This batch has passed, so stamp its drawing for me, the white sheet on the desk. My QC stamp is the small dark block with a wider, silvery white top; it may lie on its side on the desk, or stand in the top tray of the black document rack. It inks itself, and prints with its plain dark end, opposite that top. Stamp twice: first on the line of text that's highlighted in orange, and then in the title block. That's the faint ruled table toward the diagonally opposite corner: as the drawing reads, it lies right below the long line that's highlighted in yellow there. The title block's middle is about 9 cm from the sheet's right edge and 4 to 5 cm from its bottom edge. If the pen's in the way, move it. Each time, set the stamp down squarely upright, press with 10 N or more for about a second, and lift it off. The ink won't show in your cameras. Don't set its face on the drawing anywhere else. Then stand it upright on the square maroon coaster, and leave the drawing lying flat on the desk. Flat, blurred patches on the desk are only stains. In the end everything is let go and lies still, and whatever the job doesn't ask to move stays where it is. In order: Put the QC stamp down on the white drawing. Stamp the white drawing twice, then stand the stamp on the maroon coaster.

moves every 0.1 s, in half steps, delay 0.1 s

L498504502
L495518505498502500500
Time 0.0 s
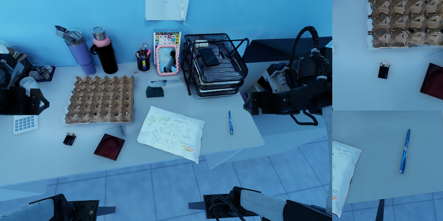C557 R586602324499589545600498507094 L407600317497587550600500505094

L490540513498504500500
L484562520498506502500
L479580526500510502500
L477588527504514502500
L477598525508516503500
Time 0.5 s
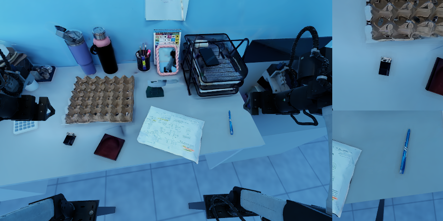C557 R586602324499589545600498507094 L405614317498591542600500505094

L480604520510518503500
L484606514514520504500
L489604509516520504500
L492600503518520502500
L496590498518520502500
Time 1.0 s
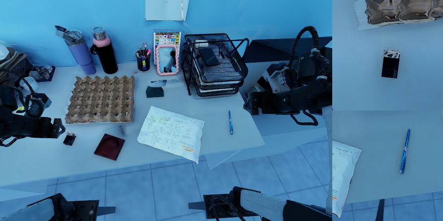C557 R586602324499589545600498507094 L401643314502594535600499499094

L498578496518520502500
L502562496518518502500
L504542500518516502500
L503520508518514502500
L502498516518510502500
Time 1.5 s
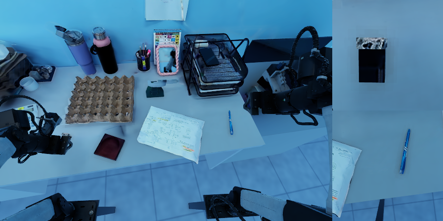C557 R586602324499589545600498507094 L401662308504594535600498492094

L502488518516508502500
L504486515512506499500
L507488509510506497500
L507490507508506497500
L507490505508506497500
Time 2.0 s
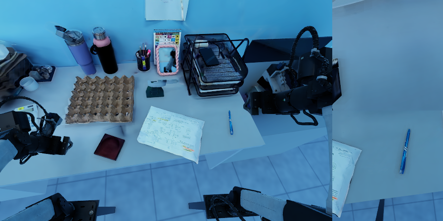C557 R586602324499589545600498507094 L401662309503592538599500490094

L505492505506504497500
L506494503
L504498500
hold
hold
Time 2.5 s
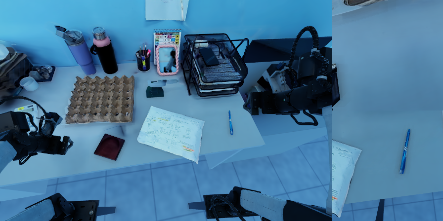C557 R586602324499589545600498507094 L402661310506591541599499488094

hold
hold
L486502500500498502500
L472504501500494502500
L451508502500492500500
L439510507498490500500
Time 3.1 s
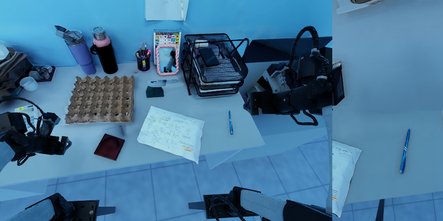C557 R586602324499589545600498507094 L399661309504591542600500490094

L432512510498490500500
L429502520502492502500
L425496525505492505500
L422496527505492505500
L446518534504496502500
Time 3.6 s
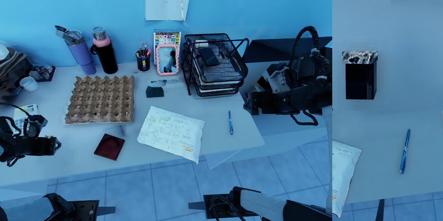C557 R586602324499589545600498507094 L387664308501592540600498500094

L467540542
L485550545
L489550543
L496540534
L499534524
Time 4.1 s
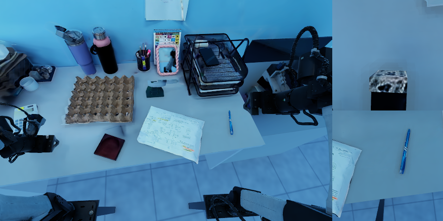C557 R586602324499589545600498507094 L381671313500591541600500501094

L502524514
L503518510
L505516505
L506518503
L508518501495498495500
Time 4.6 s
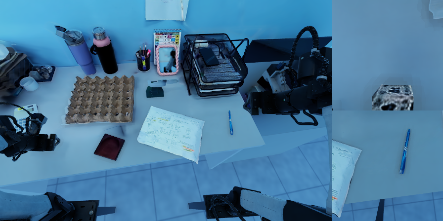C557 R586602324499589545600498507094 L380673316499590544600502500094

L508518501495498495500
L506514499496498498460
L502508500498498500460
L498502500498498500460
L498502498498498500460
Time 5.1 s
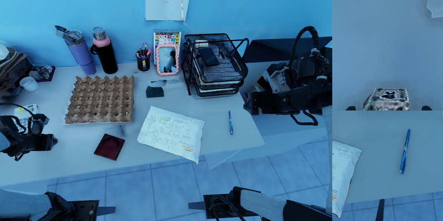C557 R586602324499589545600498507094 L381675316500591542600500500051

L498502498498500500460
L498500498500500502472
L498500498500500502472
L498500498498500502472
L498486498
L498472498
L515452496498512502490
L531432496500526502490
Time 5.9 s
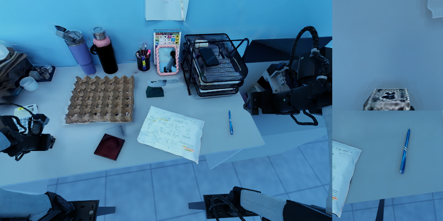C557 R586602324499589545600498507094 L381675316501591541600499501029

L553424496504538502490
L569430498504544502490
L585446494502548500490
L594456491502548496490
L594460487502548496490
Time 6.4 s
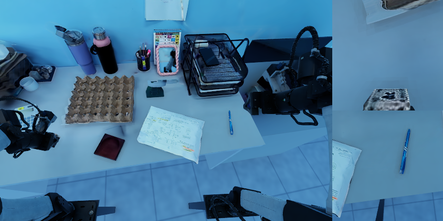C557 R586602324499589545600498507094 L392666315507592539598501480029

L596466485503548494490
L601474480501548494490
L602482476501548492490
L602486472499546492490
L600486471499546494490
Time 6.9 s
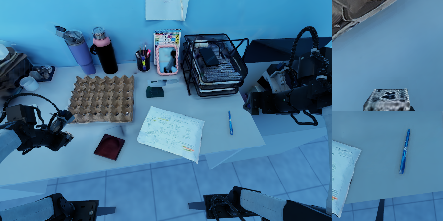C557 R586602324499589545600498507094 L408662315517591537589503454029

L600486473499546494490
L598488473499546494490
L596490473499544492490
L594492471499544492490
L594492471499544492490
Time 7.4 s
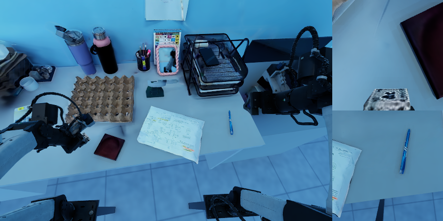C557 R586602324499589545600498507094 L426661313526592530572502430029

L592492471499544494490
L592494473499544494490
L590496472499544494490
L589498476499544494490
L587502478497544494490
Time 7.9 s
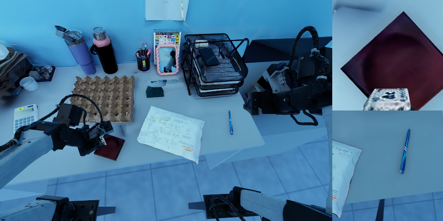C557 R586602324499589545600498507094 L444662309534592521549501413029

L588502484499544494490
L591496495503542492490
L592494505507542491490
L590494509507542489490
L567492512507532489490
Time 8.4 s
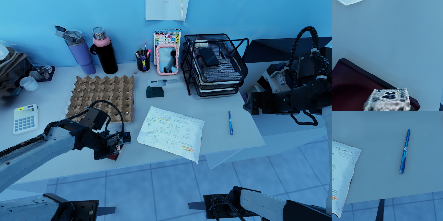C557 R586602324499589545600498507094 L460667303536593506524497403029

L557498511507528489490
L549502512507526489490
L551506510505528489490
L545502509505526489490
L537498512508518487490
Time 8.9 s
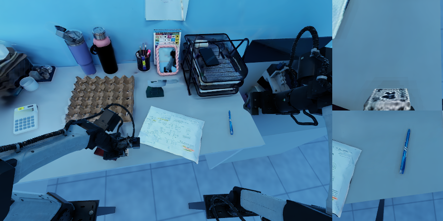C557 R586602324499589545600498507094 L468671303537593501509497400029

L527502509505512489490
L519508506503510490490
L516510502501508492490
L512516497499508494490
L509516493499508494490
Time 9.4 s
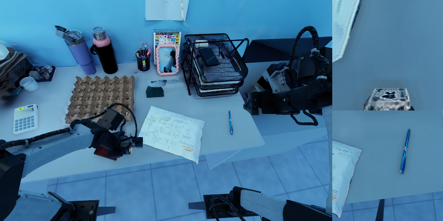C557 R586602324499589545600498507094 L471672305539592502505500400029

L507514493499508494490
L507510493499506494490
L507504493499506494490
L507500493499506494490
L507500493499506494490
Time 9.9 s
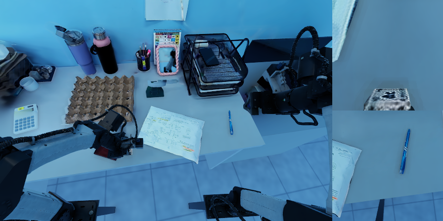C557 R586602324499589545600498507094 L471675305539592502505500400029

L507500491496506496490
L507500491496506496490
L505500491496506496490
L505498493496504496490
L503500494
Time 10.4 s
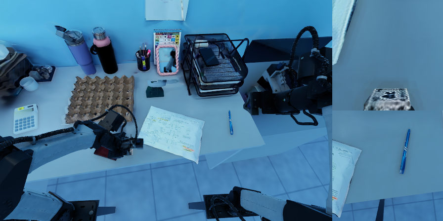C557 R586602324499589545600498507094 L471675305541591501503500400029

L500500496
L498500496
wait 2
L496500498
hold
L498500500500500502531
L500500500502500500531
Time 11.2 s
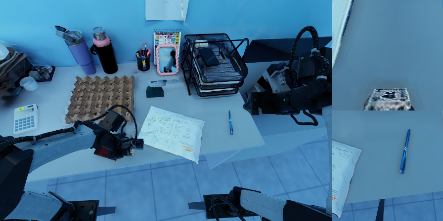C557 R586602324499589545600498507094 L472675304542591500502499400030

L500500500502500500526
hold
hold
L500496504
L500496504
R486508498502494500464 L494480503
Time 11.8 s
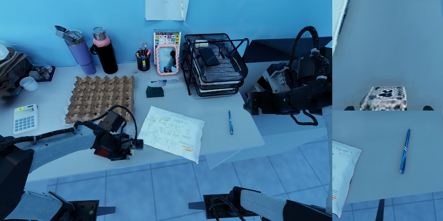C557 R586602324499589545600498507094 L472675304542591500502499400058

R472518495504488500464 L486462502
R453528490508478501482 L473436505502486500500
R437524491516470502500 L463414510502470498500
R448506496518476500500 L470426513502472498500
R446506500520474502500 L464428514500464498500
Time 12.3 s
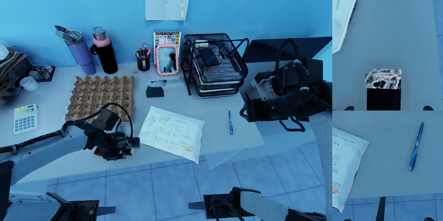C557 R580609321495590542599499515058 L468668304543590503507500400058

R441512503520472502500 L456432513498458500500
R448512500516474504500 L460442513498462500500
R444510499518472504500 L456432517500460500500
R439510501522470505500 L450428518500456502500
R448510500518474504500 L456440517500462502500
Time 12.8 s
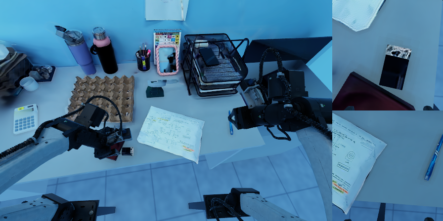C557 R571615320487588545596499529058 L461658305543589512527499404058

R444508499519472506500 L452434518502460502500
R439510501519472506500 L446432516500456502500
R446508500517474506500 L452442516502462502500
R442508499517472506500 L448432518504460502500
R439510501519470508500 L444430516502456502500
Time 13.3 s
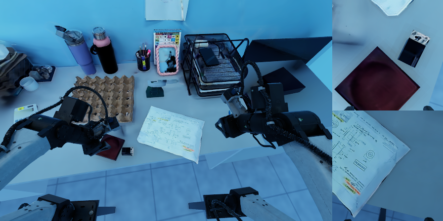C557 R561621318479586546590499544058 L453648307541589521548499412058

R446508500517474508500 L450440514502462502500
R442510497519472508500 L446434516504460502500
R436510500521470511500 L442432513502456502500
R444506499517474510500 L448440512504462502500
R440506499517472510500 L446434514506460503500
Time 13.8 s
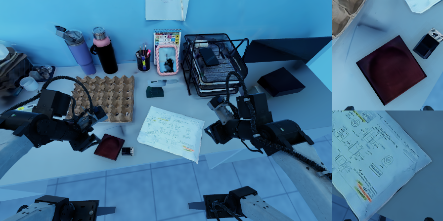C557 R552628316469584546582499557058 L444638310536589529566498425058

R436508500519470512500 L440432511504456502500
R444506497517474510500 L448440512504462502500
R440506497517472512500 L444434514506458503500
R432504500521470512500 L441432509504456502500
R442502499517474512500 L446438510504462502500
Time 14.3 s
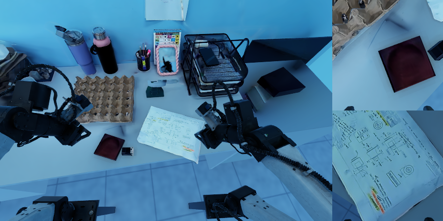C557 R542634314460581543573500568058 L435629312529588537581498441058

R438506497517472512500 L443432509506458503500
R434508500516470514500 L439434509504456502500
R440510497515472512500 L447444508502462502500
R436514497513470514500 L442440511502458504500
R430516498514468514500 L439442509500454502500
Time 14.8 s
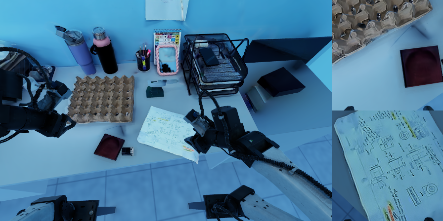C557 R533639312451577540562499579058 L426618314521587545592499460058

R438512499513472514500 L445452510500460504500
R434514496513472514500 L441444509502458504500
R430512496512470516500 L437442509500454504500
R438508495513472514500 L443448509502460504500
R434514494510470515500 L441444507502456504500
